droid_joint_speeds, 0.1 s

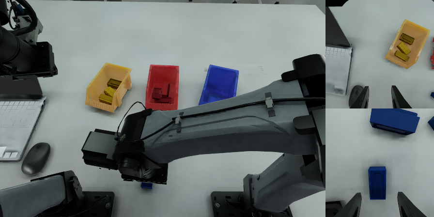R joints 80 94 60 -55 10 85, 78 37 62, 17 -2 -99, -9 -100 1, 54. L joints 15 67 72 -65 3 6, 271 291 240, 49 7 -87, 14 -99 -1, 36. Camera -77 1 567, 58 0 -81, 0 -100 0

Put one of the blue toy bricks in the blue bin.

[-0.01, 0.04, -0.08, 0.15, 0.00, -0.01, 0.40, 0.00, 0.00, 0.00, 0.00, 0.00, 0.00, 0.61]
